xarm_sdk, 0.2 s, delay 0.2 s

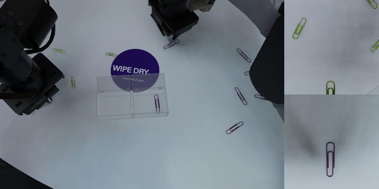R 406 -66 50, -4 -2 -100, -87 -49 4, 24. L 242 204 82, 3 0 -100, 70 -71 2, 7. Camera 55 18 567, 36 -2 -93, -4 -100 0
right.set_servo_cartesian([406.4, -66.3, 50.1, 177.6, 0.3, -60.5])
right.set_gripper_position(223)
left.set_servo_cartesian([242.0, 203.8, 82.0, 178.9, -1.4, 44.7])
left.set_gripper_position(64)

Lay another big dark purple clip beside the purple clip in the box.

right.set_servo_cartesian([411.2, -74.0, 16.8, 178.7, 0.2, -61.1])
right.set_gripper_position(219)
left.set_servo_cartesian([235.2, 151.7, 103.5, 189.5, -5.3, 27.2])
left.set_gripper_position(19)
